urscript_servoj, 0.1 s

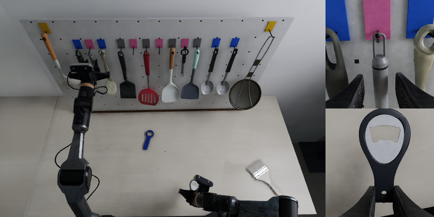R joints 72 68 -25 -16 39 108, 100 -133 82, 26 17 -95, -39 -88 -27, 20. L joints -1 108 -111 10 11 -9, 584 289 474, 100 0 -2, 0 -100 -1, 34. Camera -115 23 1181, 54 -3 -84, -4 -100 1
servoj([1.2620, 1.1831, -0.4292, -0.2789, 0.6852, 1.8894]) # right
rq_move(204) # right
servoj([-0.0132, 1.8925, -1.9355, 0.1812, 0.1854, -0.1652]) # left
rq_move(167) # left

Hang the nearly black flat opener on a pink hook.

servoj([1.2225, 0.9272, -0.3987, -0.4047, 0.6607, 1.7950]) # right
rq_move(255) # right
servoj([-0.0119, 1.8594, -1.8808, 0.1853, 0.1797, -0.1698]) # left
rq_move(166) # left
